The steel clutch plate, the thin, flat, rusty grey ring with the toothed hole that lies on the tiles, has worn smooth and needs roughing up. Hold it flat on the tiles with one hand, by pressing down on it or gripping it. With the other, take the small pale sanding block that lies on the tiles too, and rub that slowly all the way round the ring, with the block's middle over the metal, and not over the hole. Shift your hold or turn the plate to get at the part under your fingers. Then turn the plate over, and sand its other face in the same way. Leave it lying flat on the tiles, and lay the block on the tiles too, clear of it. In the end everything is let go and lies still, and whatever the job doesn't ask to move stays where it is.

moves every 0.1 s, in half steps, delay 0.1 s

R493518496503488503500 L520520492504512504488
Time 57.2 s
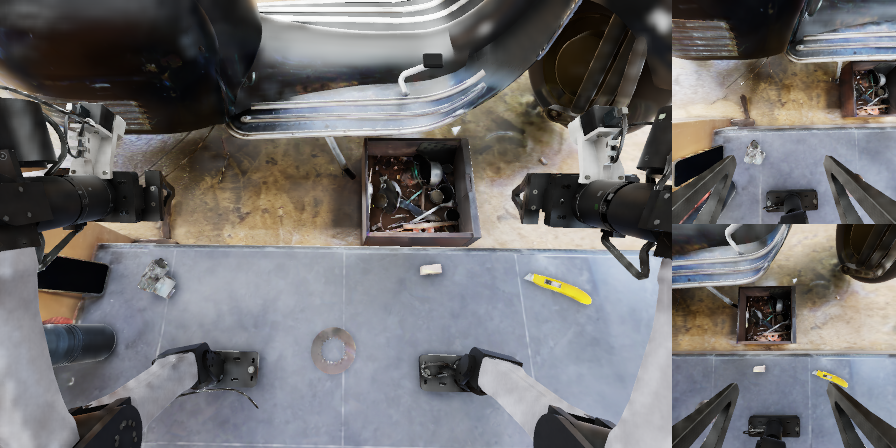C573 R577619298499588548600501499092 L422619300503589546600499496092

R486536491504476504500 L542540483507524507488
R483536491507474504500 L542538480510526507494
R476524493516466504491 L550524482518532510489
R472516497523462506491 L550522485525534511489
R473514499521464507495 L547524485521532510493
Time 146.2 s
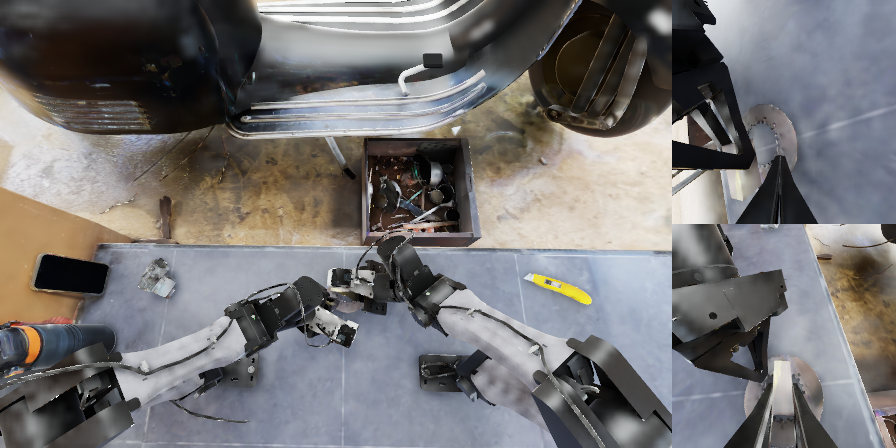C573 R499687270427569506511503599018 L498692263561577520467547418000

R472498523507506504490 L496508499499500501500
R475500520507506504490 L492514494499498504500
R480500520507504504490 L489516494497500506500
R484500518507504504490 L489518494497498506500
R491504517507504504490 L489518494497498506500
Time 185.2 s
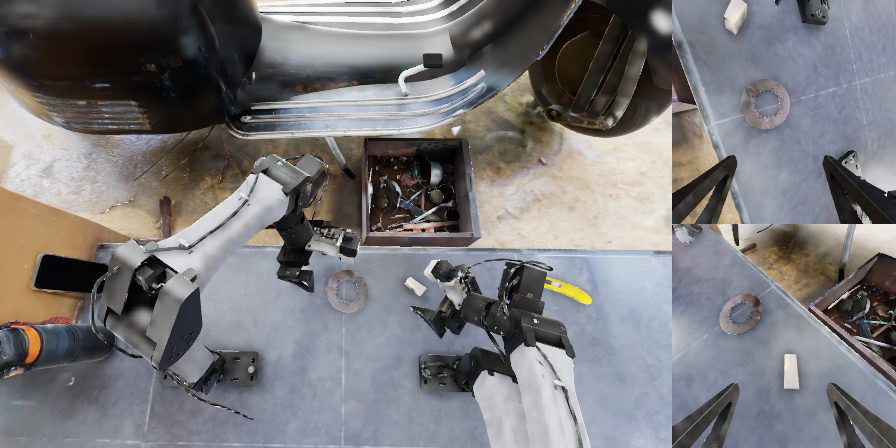C573 R544680268438570536562515577091 L488671277531583453471461413091

R510424561537500494500
R511430559537500494500
R511434559537500494500
R510438561538500493500
R510440561538498493500
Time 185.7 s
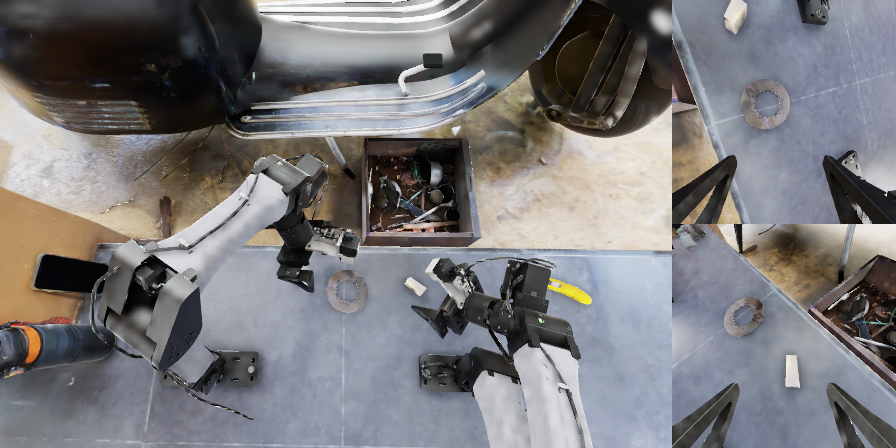C573 R544678268438570535562516577091 L488671277531583453471461413091

R511440562538498493500
R511440562538500493500
R510448558537500494500
R507462544530500496500
R504476535523498497500
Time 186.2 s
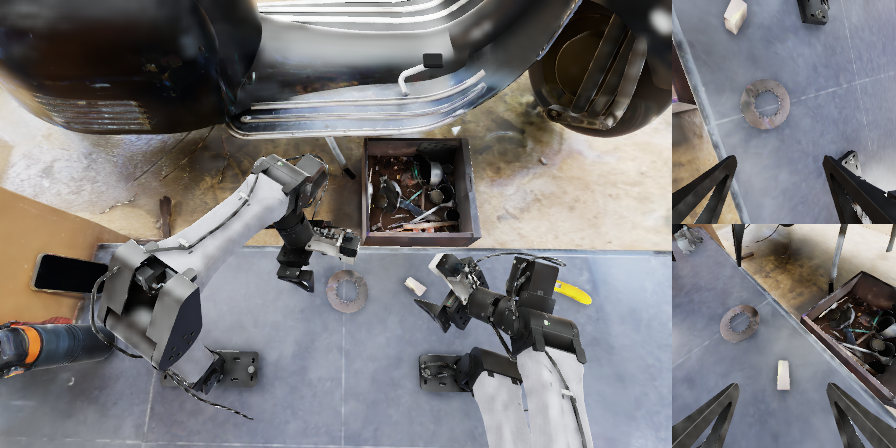C573 R545673273440568542563507578091 L488671277531583453471461413091

R503482528518498499500
R501486521514498500500
R500490514510498501500
R497494508
R499496504
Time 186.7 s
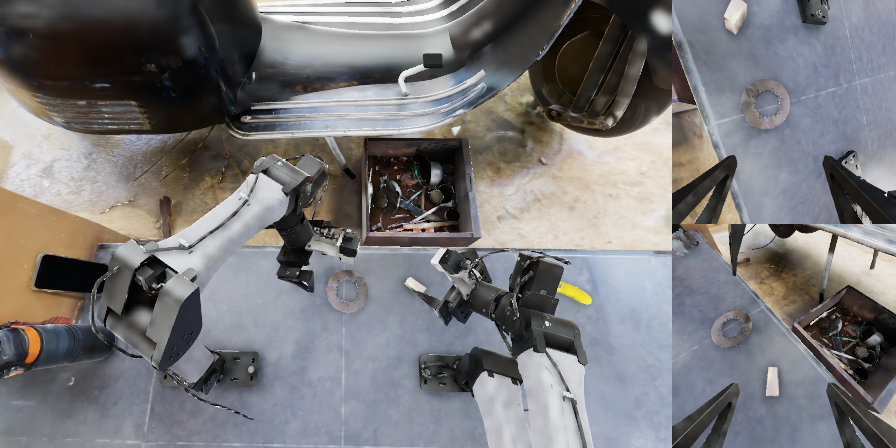C573 R545671276440565547562501578091 L488671277531583453471461413091

hold
hold
hold
hold
hold
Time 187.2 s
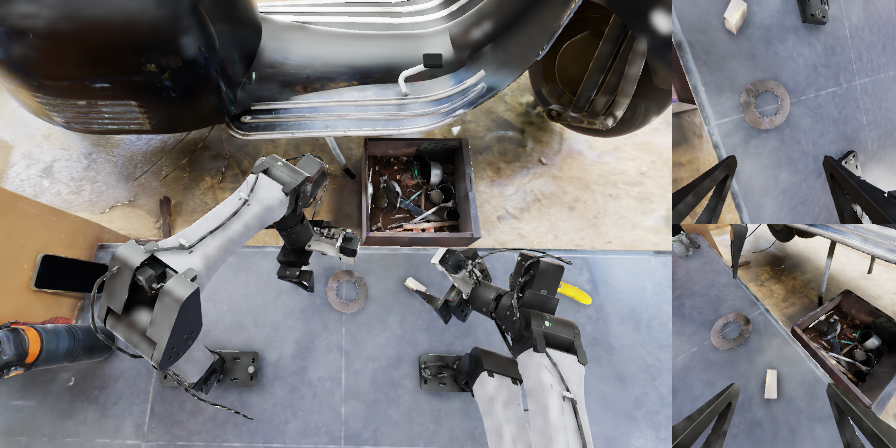C573 R545671276440564547562501578091 L488671277531582453471461413091

hold
hold
hold
hold
hold
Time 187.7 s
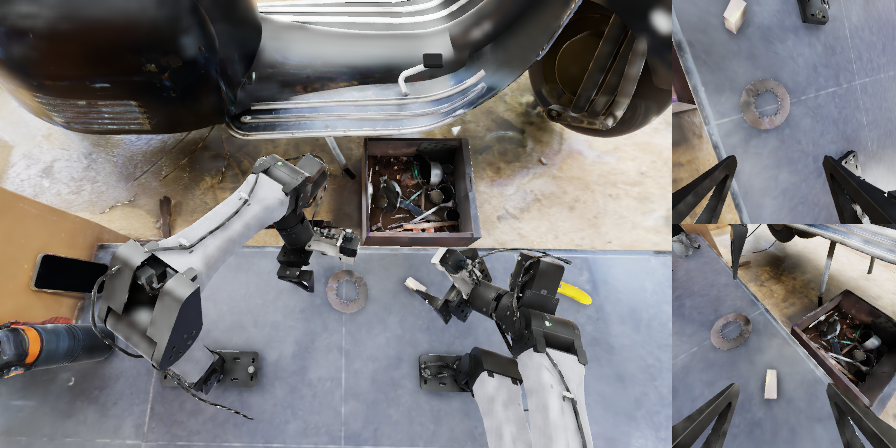C573 R545671276440564547562501578091 L488671277531582453471461413091

hold
hold
hold
hold
hold
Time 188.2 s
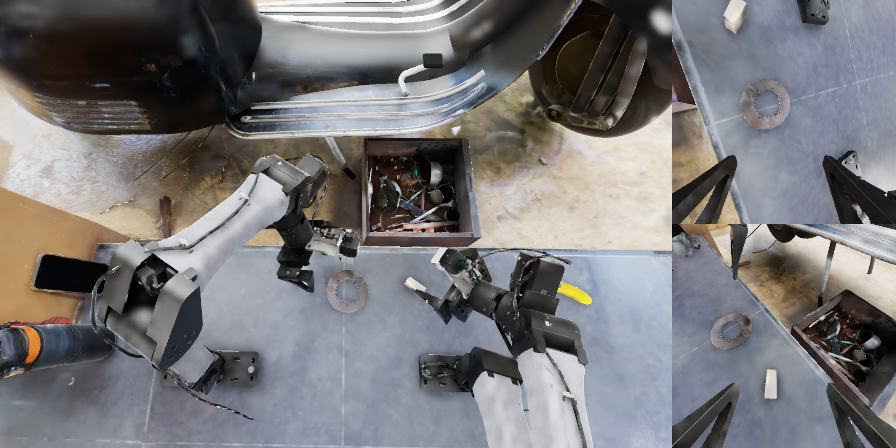C573 R545671276440564547562501578091 L488671277531582453471461413091

done
